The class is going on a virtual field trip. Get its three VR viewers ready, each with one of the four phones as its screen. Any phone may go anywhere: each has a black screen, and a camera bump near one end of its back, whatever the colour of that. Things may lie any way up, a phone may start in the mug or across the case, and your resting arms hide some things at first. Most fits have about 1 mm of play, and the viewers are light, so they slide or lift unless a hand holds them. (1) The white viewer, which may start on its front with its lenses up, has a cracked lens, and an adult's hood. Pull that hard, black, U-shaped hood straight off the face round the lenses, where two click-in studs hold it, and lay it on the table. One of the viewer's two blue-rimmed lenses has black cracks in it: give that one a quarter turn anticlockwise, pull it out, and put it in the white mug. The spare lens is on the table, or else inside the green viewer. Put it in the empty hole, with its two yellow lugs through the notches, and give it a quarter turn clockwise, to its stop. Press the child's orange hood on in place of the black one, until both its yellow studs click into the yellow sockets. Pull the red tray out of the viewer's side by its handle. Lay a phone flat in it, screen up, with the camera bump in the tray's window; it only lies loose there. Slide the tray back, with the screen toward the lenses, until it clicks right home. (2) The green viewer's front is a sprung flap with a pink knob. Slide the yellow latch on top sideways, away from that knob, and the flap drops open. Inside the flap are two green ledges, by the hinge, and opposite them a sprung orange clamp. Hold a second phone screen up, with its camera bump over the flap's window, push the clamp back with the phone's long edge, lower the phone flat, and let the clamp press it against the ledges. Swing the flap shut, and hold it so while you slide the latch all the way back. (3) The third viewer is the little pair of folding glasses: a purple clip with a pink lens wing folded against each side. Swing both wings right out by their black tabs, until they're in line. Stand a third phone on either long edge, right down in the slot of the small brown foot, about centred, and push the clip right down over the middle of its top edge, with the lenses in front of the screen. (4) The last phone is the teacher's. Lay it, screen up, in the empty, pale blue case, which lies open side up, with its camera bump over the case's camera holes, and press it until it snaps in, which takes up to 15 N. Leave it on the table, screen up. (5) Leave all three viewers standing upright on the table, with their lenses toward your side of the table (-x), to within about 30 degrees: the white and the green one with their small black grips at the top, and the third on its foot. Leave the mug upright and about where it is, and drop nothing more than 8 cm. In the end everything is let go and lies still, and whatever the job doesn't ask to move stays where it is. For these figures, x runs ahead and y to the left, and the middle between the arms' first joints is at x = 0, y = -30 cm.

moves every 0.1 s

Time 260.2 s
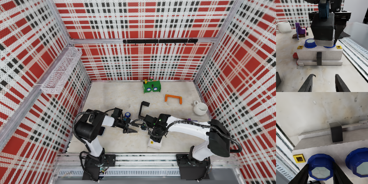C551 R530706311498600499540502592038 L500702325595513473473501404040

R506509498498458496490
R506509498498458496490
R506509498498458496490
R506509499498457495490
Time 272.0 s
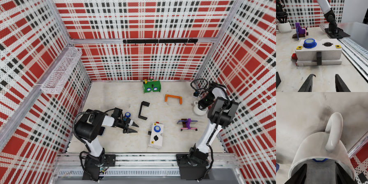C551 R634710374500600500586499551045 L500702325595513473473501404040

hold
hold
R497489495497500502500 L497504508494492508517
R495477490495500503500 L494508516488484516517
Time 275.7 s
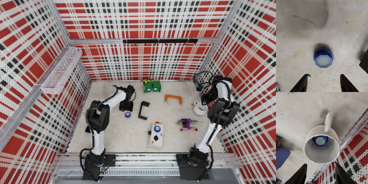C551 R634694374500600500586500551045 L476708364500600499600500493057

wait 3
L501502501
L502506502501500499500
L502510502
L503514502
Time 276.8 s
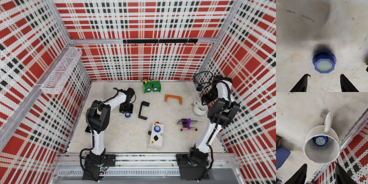C551 R634694374500600500586500551045 L476714363500600499600500492057

L504519505
L503521504
L502518503
L502515503500500500500
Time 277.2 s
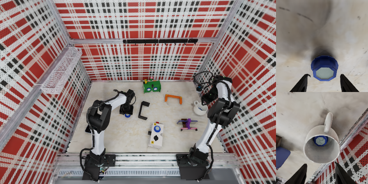C551 R634694374500600500586500551045 L476718362500600499600500492057

L502510504
L502508504
L502507504
L502506504
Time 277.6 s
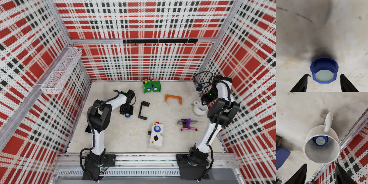C551 R634694374500600500586500551045 L476719362500600499600500492057

L502506504
L502505503
L501503503
L501500502
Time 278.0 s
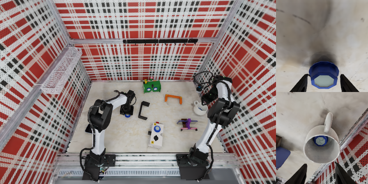C551 R634694374500600500586500551045 L477720363500600499600500492057

L501499502
hold
hold
L500499501500500500469
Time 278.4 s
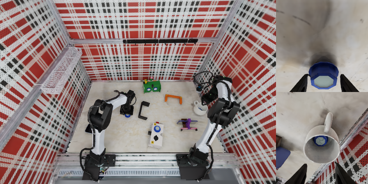C551 R634694374500600500586500551045 L477720363500600499600500492049

L500499501500500500469
L500499501500500500483
L500499501500500500489
L500499501500500500489
L500499500500500500489
L499485496498501500490
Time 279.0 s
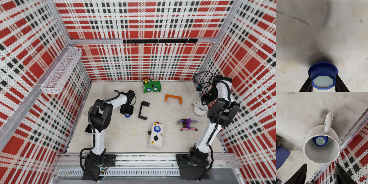C551 R634694374500600500586500551045 L477720363500600499600500492037

L499471491497502500490
L511459481498508498490
L523452469499514495490
L538451455500521493490
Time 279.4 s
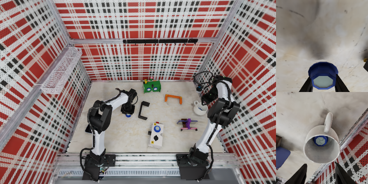C551 R634694374500600500586500551045 L481712359500600497599500485037

L547451450502525491490
L552456449503527489490
L552461450503527489490
L554467451503527488490
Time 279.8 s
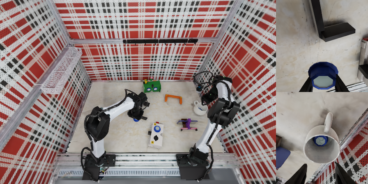C551 R634694374500600500586500551045 L498701344507600500591494458037

L556470452503528488490
L557474451503529488490
L557477449503529488490
L557481448503529487490
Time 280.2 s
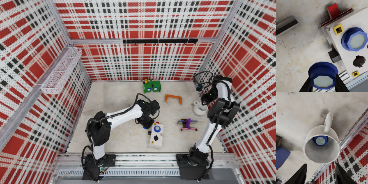C551 R634694374500600500586500551045 L516697327513599498573489433037

L558485448502529487490
L548498460502523489490
L537510471501518491490
L519515485500510495490
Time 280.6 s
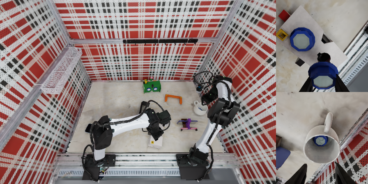C551 R634694374500600500586500551045 L529696313520598496555485418037

L507513494499505497490
L502508498499503498490
L503504499499502497490
L503503499499502497490
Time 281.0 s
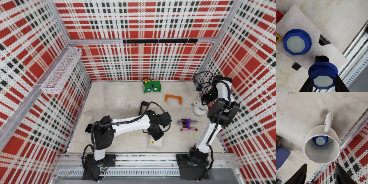C551 R634694374500600500586500551045 L530698312520598496554485417037

L502503498499502498490
L501503498499502498490
L501503498499502498490
L501502498499502498490
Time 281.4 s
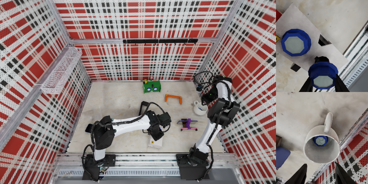C551 R634694374500600500586500551045 L530699312520598495553485417037

L502499499
L502497500
L501497500
L500498500
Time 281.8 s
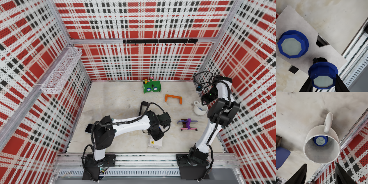C551 R634694374500600500586500551045 L530700311522597494552484416037

L499498501
L499498501
L499498501
L499498501
L499498500
L499498500
L500498500
L500497500
L500497500
L500497500
L500497500
L500498500
hold
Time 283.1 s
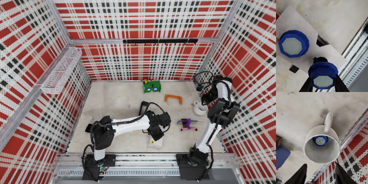C551 R634694374500600500586500551045 L530699312522597495552483416037

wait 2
L501503501
L502506501
L502508501
L503511500
L502513500
L502514500
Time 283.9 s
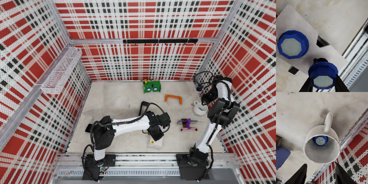C551 R634694374500600500586500551045 L530701312522597495552483416037

L501512501
L501511502501500499490
L497509503
L494508503
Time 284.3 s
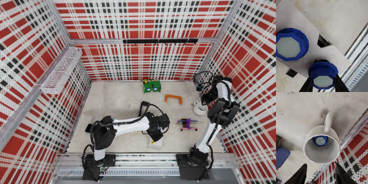C551 R634694374500600500586500551045 L529703311522597494552483416037

L493504503500500500490
L491504502
L492505502
L493506501
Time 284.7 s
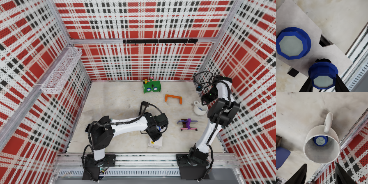C551 R634694374500600500586500551045 L529703312525597495552482416038

L489509501502500512490
L485512500504499521490
L489512500504500523490
L496515499504500522490
